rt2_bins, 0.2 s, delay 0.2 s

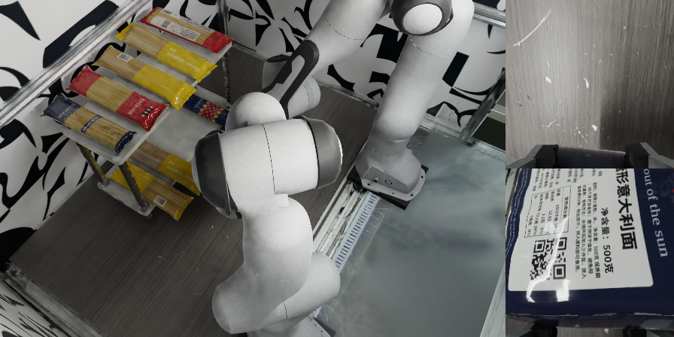R 278 -133 116, -21 30 -93, 98 5 -20, 45. L 266 31 112, -17 -26 -95, 98 7 -19, 45. Camera -109 516 1177, 32 -43 -84, -82 -57 -2

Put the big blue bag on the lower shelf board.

0 132 128 127 128 128 128 107 133 129 127 129 128 128 107
